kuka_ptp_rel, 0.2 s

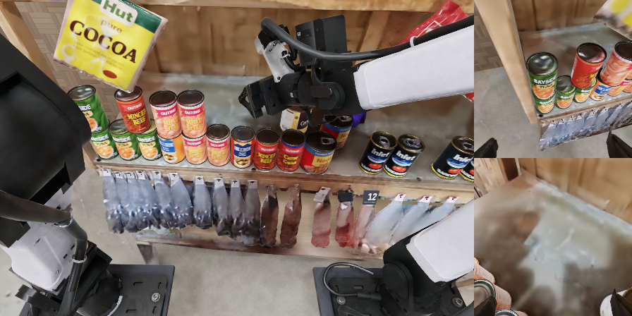R joints 25 83 42 11 -9 -6, 369 -28 158, 70 50 -50, 59 -81 2, 90. L joints 70 68 54 -72 62 85, 203 355 222, 84 -26 -48, -29 -96 1, 85. Camera -129 12 494, 67 1 -74, 2 -100 0

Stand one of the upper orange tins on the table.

R: PTP_REL {A1 -0.33, A2 1.42, A3 0.72, A4 0.98, A5 -6.78, A6 -3.56}
R: GRIP(90.6)
L: GRIP(85.9)
